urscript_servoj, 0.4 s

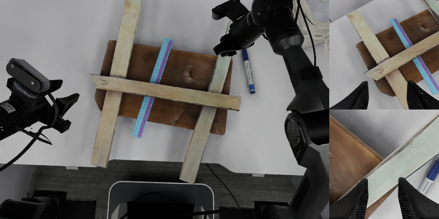R joints 13 126 -107 9 72 -21, 445 -169 125, 5 18 -98, 53 -84 -13, 31. L joints -5 57 -50 -28 49 44, 263 204 280, 56 -41 -72, -60 -80 -1, 41. Camera 102 -9 859, 22 1 -98, 4 -100 0
servoj([0.2331, 2.1957, -1.8745, 0.1521, 1.2605, -0.3747]) # right
rq_move(176) # right
servoj([-0.0833, 1.0010, -0.8734, -0.4888, 0.8629, 0.7663]) # left
rq_move(150) # left

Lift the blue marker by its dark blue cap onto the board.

servoj([0.0171, 2.2662, -1.8815, 0.2426, 1.1870, -0.2402]) # right
rq_move(178) # right
servoj([-0.0993, 0.9984, -0.8698, -0.4789, 0.8479, 0.7332]) # left
rq_move(153) # left
